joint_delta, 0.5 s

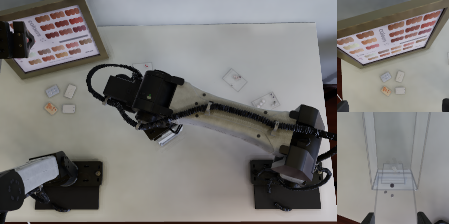R joints 70 111 104 -85 0 36, 122 27 152, -1 -3 -100, 56 -83 1, 42. L joints 12 78 97 -84 7 12, 278 350 296, 44 -3 -90, -3 -100 1, 93. Camera 2 0 851, 20 2 -98, -1 -100 -3

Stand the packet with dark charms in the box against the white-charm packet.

R483546473522455480493 L500500500500500500501
